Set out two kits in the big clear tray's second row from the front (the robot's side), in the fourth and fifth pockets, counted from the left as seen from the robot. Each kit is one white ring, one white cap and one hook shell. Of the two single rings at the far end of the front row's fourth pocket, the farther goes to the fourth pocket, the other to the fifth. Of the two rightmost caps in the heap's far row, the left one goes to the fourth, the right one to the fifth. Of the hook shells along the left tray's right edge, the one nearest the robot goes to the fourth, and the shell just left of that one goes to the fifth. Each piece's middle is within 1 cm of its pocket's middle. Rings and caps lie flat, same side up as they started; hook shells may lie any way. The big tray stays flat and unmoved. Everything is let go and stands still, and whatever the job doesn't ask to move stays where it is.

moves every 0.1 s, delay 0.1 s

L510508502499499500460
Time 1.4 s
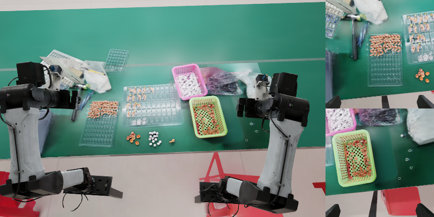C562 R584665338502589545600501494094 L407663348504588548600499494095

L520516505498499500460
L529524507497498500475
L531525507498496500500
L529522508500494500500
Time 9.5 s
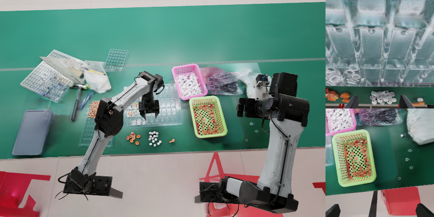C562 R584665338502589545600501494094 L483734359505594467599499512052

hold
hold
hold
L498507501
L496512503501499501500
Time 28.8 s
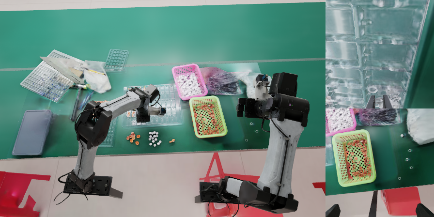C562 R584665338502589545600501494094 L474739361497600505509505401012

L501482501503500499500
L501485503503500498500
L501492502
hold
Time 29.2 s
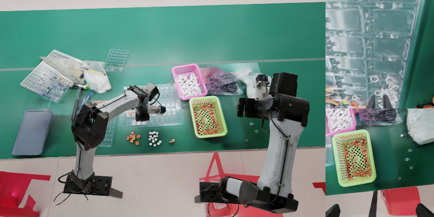C562 R584665338502589545600501494094 L474734361499600507509507401012

L500503499
L499504500
L499504500
L500504499
L500504499
L500504499
L499503500
L499503499
L499503499
L506500507498500501500
L511496515497500500500
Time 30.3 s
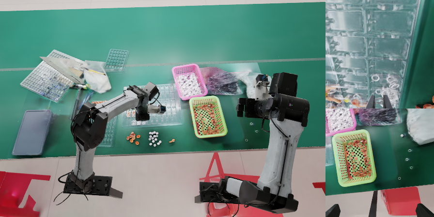C562 R584665338502589545600501494094 L474733362499600507509507401012

L516494522495500500500
L515497519494500500500
L509500511491500501500
L504502504490500501500
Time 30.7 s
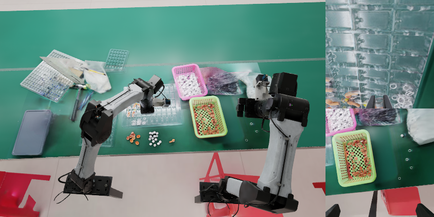C562 R584665338502589545600501494094 L481730370501600509509508401012

L502502501490500501500
L501503498491500501500
L500506498493501501500
L499510498493501501500
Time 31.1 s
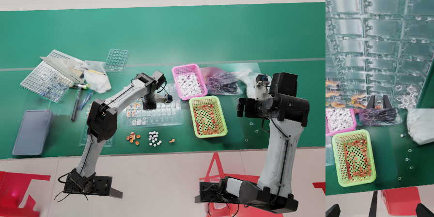C562 R584665338502589545600501494094 L483729373500600505510505401012

L498512500494501500500
L499513502495500500500
L498511501495500499500
L500508501496500499500
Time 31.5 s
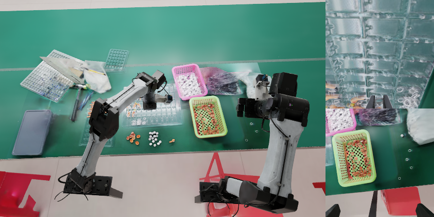C562 R584665338502589545600501494094 L482731374499600502509502400012

L500506499496501499500
L501505498496501499500
L500506497496501499500
L500506497496500499500
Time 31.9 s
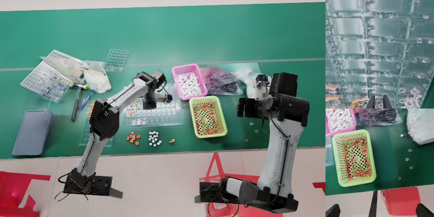C562 R584665338502589545600501494094 L482731374499600502509502400012

L500506498497500500500
L500504499
hold
hold
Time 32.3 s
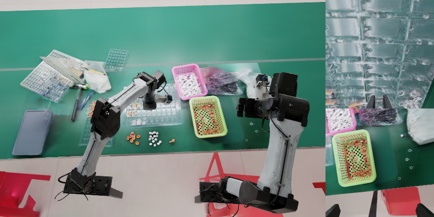C562 R584665338502589545600501494094 L482733374499600499509499400012

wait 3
L499504501
L498507502
L497509502
L497512502
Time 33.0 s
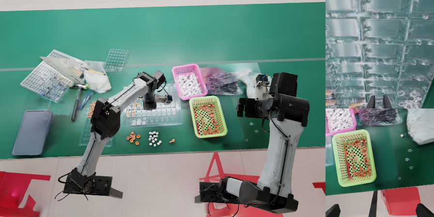C562 R584665338502589545600501494094 L482733374499600499509499400012

L497514501
L499513500
L499514500
L500515500
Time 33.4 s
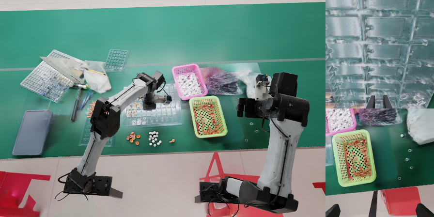C562 R584665338502589545600501494094 L482735375499600499509499400012

L500514500
L499512499
L499510499
L499508499
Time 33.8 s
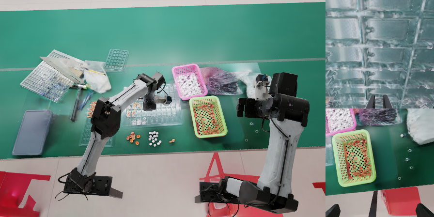C562 R584665338502589545600501494094 L482737375500600499509499400012

L499508499
L499508499
L499507498
L499505498
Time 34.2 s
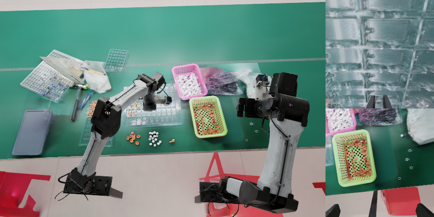C562 R584665338502589545600501494094 L482738375499600499509499400012

L499502499
hold
hold
hold
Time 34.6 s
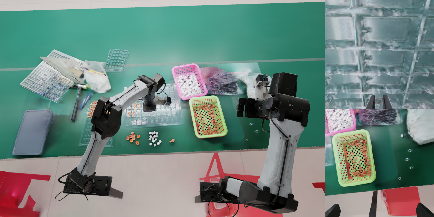C562 R584665338502589545600501494094 L482739374499600499509499400012

L500499500500500500508
L500499500500500500508
L500499500500500500505
hold
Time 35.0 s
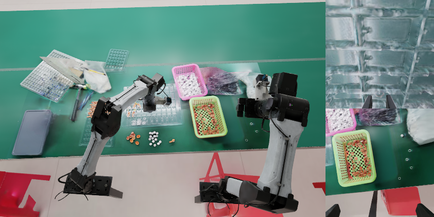C562 R584665338502589545600501494094 L482739374499600499509499400019

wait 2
L500497500
L500496501
L500495501
L500493501
L501490502
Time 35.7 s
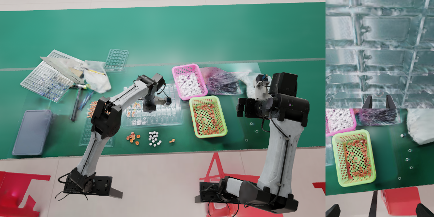C562 R584665338502589545600501494094 L482739374499600498509499400019

L501488502
L501485502
L501484501
L500482500
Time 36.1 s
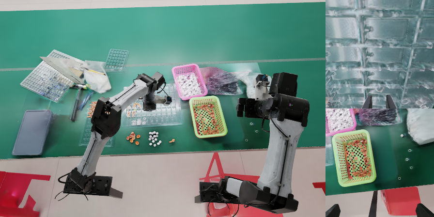C562 R584665338502589545600501494094 L482737375499600499509499400019

L499482499
L499485498
L499486499
L495488491500500499514
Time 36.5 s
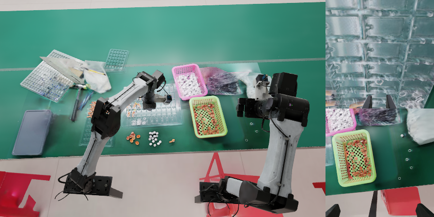C562 R584665338502589545600501494094 L482734374499600498509498400019

L493489484500500499514
L491489479500500499507
L496481487504500496500
L500479495506500495500
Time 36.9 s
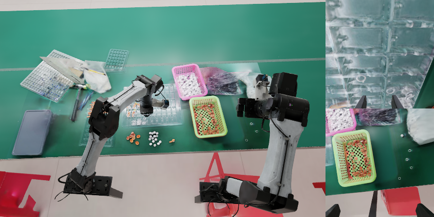C562 R584665338502589545600501494094 L477737368494600492509493401032

L502482499506500494500
L502487500505500495500
L501490499504500496500
L500489499504500496500
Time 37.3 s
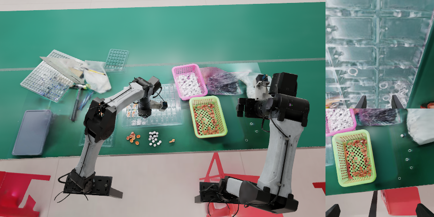C562 R584665338502589545600501494094 L475736365496600493509494401032

L500487500505500495500
L500485500505500495500
L502484503505500495500
L504483505505500495500
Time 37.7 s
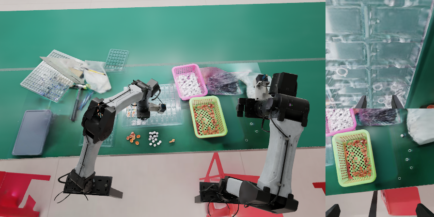C562 R584665338502589545600501494094 L474738363496600493509494401032

L504483505504500496500
L504484504504500496500
L503483504504500496500
L503483504504500496500
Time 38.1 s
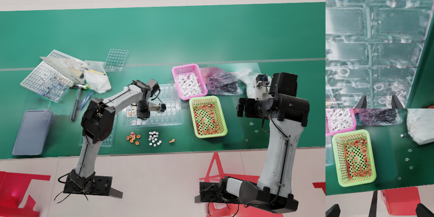C562 R584665338502589545600501494094 L474738364496600494509494401032

L503485503503500497500
L502491502
L501498501
hold
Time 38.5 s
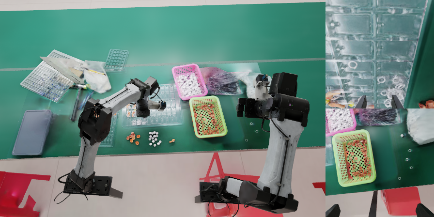C562 R584665338502589545600501494094 L475734365500600497509497400032

hold
L498507501
L497512501
L496515501
L496518500
L498517500
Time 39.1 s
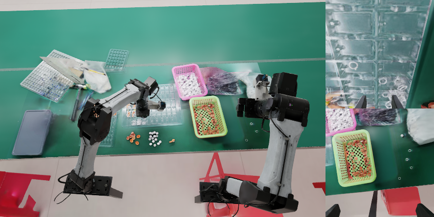C562 R584665338502589545600501494094 L474735365500600498509498400032

L499517500
L499518500
L499520499
L499521499
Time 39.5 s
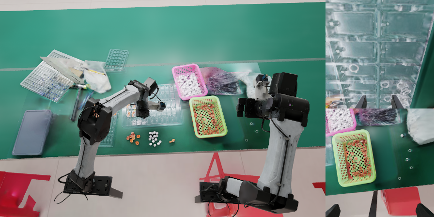C562 R584665338502589545600501494094 L474736366501600499509499400032

L498521498497499502500
L498520497497499502500
L497519496497499502500
L497519495496499503500
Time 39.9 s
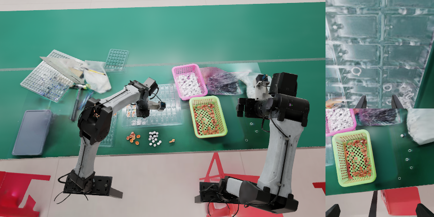C562 R584665338502589545600501494094 L475737367502600500509500400032

L497518495496499503500
L497517496496499502500
L497514496497500502500
L499508498
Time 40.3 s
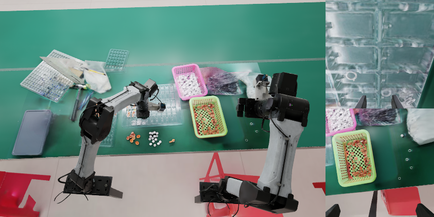C562 R584665338502589545600501494094 L474740366500600498509498400032

L500504499
L500502499
hold
hold
hold
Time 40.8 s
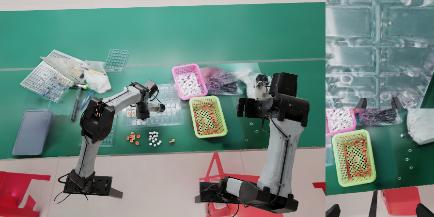C562 R584665338502589545600501494094 L474742365500600497509497400032

hold
L501500497500500500510
L501500495500500500510
L501500496500500500506
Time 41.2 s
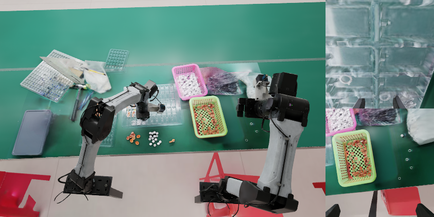C562 R584665338502589545600501494094 L474742365500600496509496400039

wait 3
L500499499
L500498499
L500496499
L500494500
L500491500
L500488500
L500483500
L500479500
L500475500
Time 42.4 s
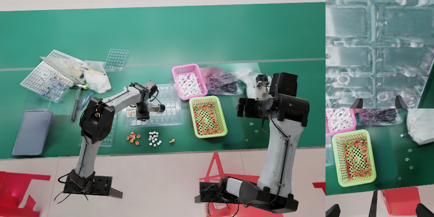C562 R584665338502589545600501494094 L474741365500600496509496401042

L500471500
L501473501
L501476502
L501478502
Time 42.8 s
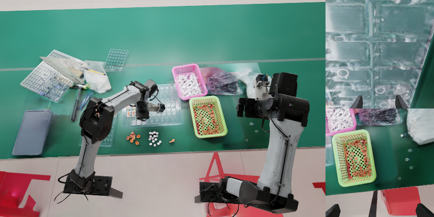C562 R584665338502589545600501494094 L473740364499600494510494401042

L502479503503500499500
L502479504504500499500
L502480504504500499500
L502484503503500499500
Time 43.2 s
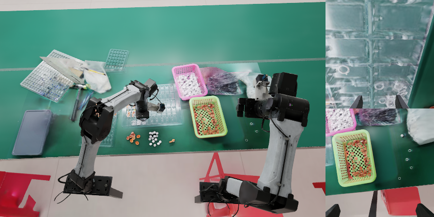C562 R584665338502589545600501494094 L473737364499600494510494401042

L501491502
hold
L499504498
L500504499
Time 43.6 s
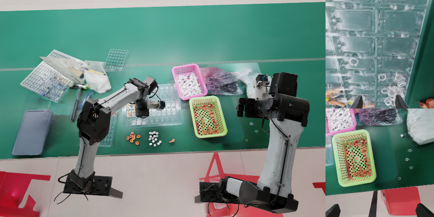C562 R584665338502589545600501494094 L474733365500600497510497401042

L500504499
L500504499
L499504499
L499504499
L499504499
L499504499
L499504499
L499503499500477501512
L500503500500453501512
L500502501500434501506
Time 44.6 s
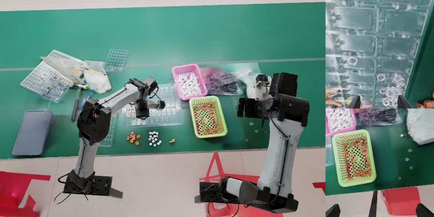C562 R584665338502589545600501494094 L473734364500600497519497402050

L501501501500424501500
L501501501500419501500
L501501501500417502500
L506497501500433501500
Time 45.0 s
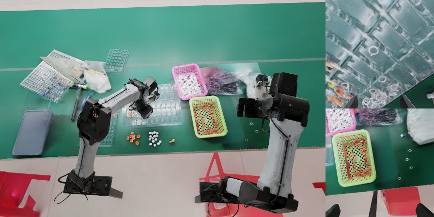C562 R584665338502589545600501494094 L473734364500600497578498438053

L511492501500450501500
L514491501500465501500
L515493501500474500500
L509500499499481501500
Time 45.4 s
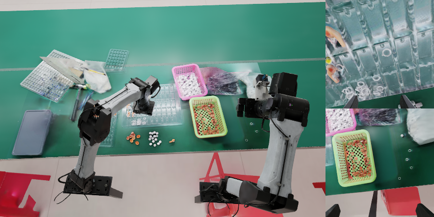C562 R584665338502589545600501494094 L477731365501600500598499482053

L504507496497488502500
L502510496497493502500
L503511496498496501500
L504511496
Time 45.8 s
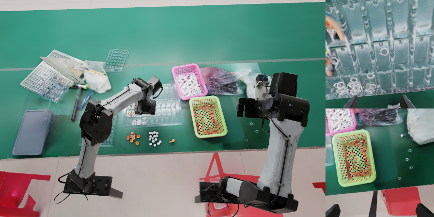C562 R584665338502589545600501494094 L478731364501600499600499494053

L503511497
L502509498
L501507500
L500507500
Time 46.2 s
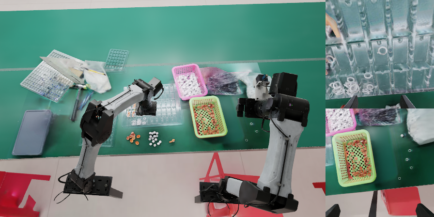C562 R584665338502589545600501494094 L479732363501600499600499496053

L500507499
L500507499
L500507499
L500506499
L500504499
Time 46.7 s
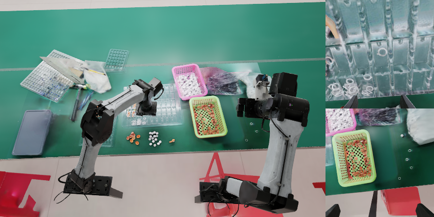C562 R584665338502589545600501494094 L479733363500600499600500496053

hold
hold
hold
L500506499
L499511498
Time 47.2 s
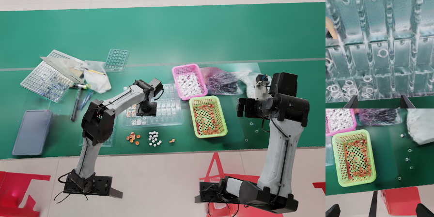C562 R584665338502589545600501494094 L479734363500600498600500496053

L499512498
L501511501
L503509503
L502509503
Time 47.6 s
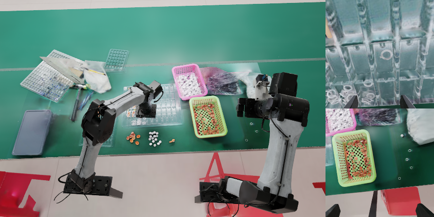C562 R584665338502589545600501494094 L478737362499600497600500496053

L502510502
L502509501
L502510501
L501507501
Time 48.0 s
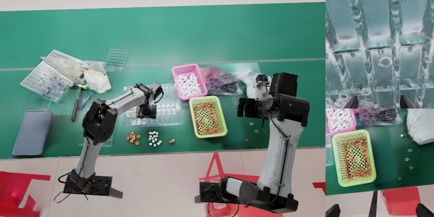C562 R584665338502589545600501494094 L479740362500600498600500496053

L501504501
hold
hold
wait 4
L500501501500501501489
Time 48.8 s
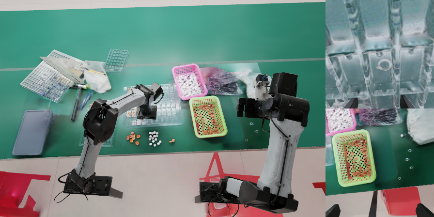C562 R584665338502589545600501494094 L479742362500600497600500496053

L500500500501501502489
L500499500501501502493
L499499500500501502494
L499499499500496502494
L499499498500491502504
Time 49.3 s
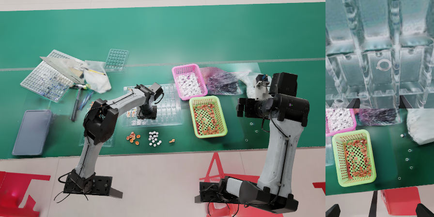C562 R584665338502589545600501494094 L479742362500600498600500496048

L499499498500487502500
L500499497500485501500
L500499497500485501500
L500500497500485501500
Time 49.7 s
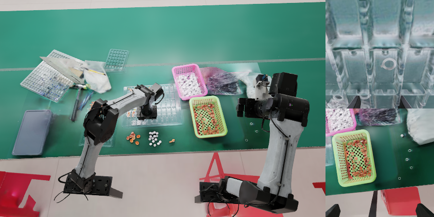C562 R584665338502589545600501494094 L479742361499600497600501507047

L500500497501488501500
L499500498501491501500
L499500498500494500514
L499500499500496500509
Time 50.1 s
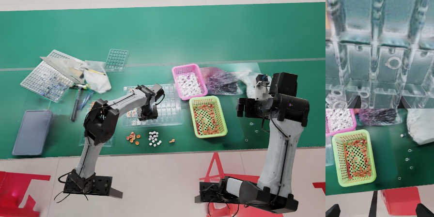C562 R584665338502589545600501494094 L479742361498600498599502516048

L499500498
L499500498
L498500498
L498500498
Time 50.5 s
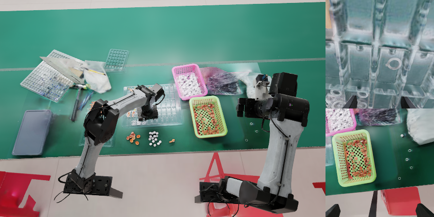C562 R584665338502589545600501494094 L480742361499600498598502518055

L498500498
L498499500500508500500
L498499501500516500500
L498499503499521500500
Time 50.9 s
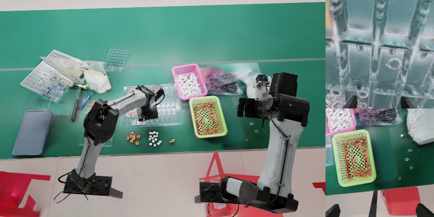C562 R584665338502589545600501494094 L480742361499600499599501517055

L497499503499523501500
L498499502499518501487
L498499501499512501487
L498500502499507500493
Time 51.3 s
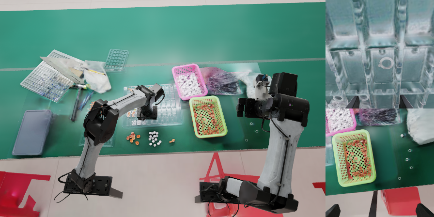C562 R584665338502589545600501494094 L479742361499600499600501501048

L498500502499506500495
L498500501499502500495
L499500500499497500500
L499500499499492500506
L499499498499488500500
L500499498499486500500
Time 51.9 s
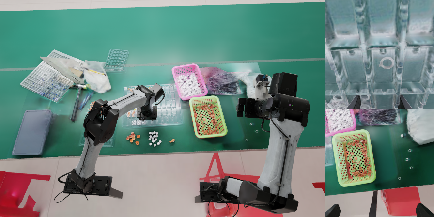C562 R584665338502589545600501494094 L479742361499600498600501504046

L499500497500484500500
L499500498500488501500
L498499499500491501500
L498499499500493501514
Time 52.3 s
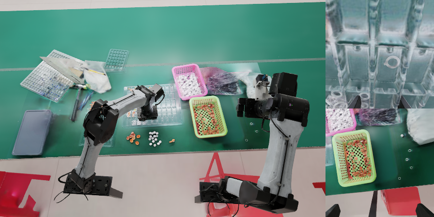C562 R584665338502589545600501494094 L480742361499600498599501513046

L498499499500494501509
L498500499500495501500
L498500499499497501500
L498499499
